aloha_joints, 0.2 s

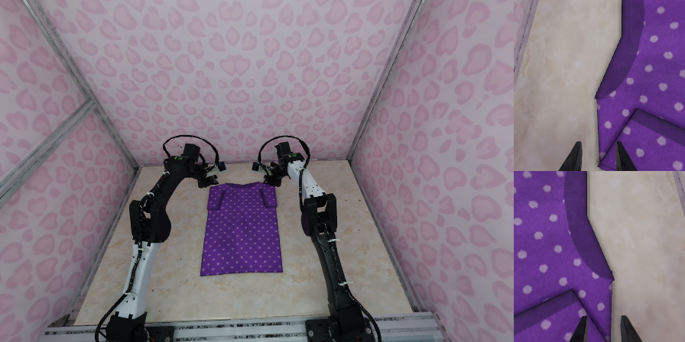R joints 11 154 147 -57 -24 -65, 583 -116 54, 30 49 -82, 95 -21 23, 27. L joints -11 154 147 -57 24 64, 586 122 62, 32 -48 -82, -95 -21 -24, 28. Camera -67 -64 832, 67 -1 -74, -3 -100 -2
[-0.189, 2.679, 2.566, -0.992, 0.428, 1.124, 0.30, 0.194, 2.688, 2.570, -0.996, -0.424, -1.132, 0.29]

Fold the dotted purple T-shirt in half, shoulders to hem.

[-0.189, 2.679, 2.560, -0.991, 0.425, 1.120, 0.30, 0.193, 2.675, 2.559, -0.987, -0.419, -1.132, 0.30]
